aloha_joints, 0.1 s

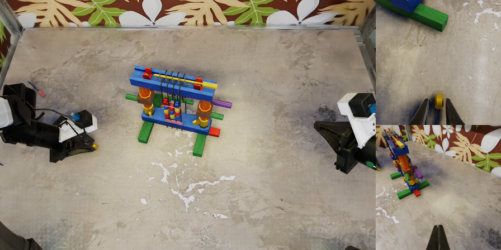R joints -23 54 32 -21 -56 -38, 277 -265 186, 69 60 -41, 66 -75 0, 0. L joints 12 108 56 -38 41 89, 312 260 22, 13 -65 -75, -97 -22 3, 22. Camera -6 -5 720, 48 1 -88, 1 -100 -1
[0.211, 1.884, 0.969, -0.669, 0.724, 1.556, 0.23, -0.398, 0.950, 0.560, -0.362, -0.971, -0.671, 0.00]

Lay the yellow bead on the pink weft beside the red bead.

[0.211, 1.878, 0.963, -0.669, 0.720, 1.557, 0.24, -0.398, 0.950, 0.560, -0.362, -0.971, -0.671, 0.00]
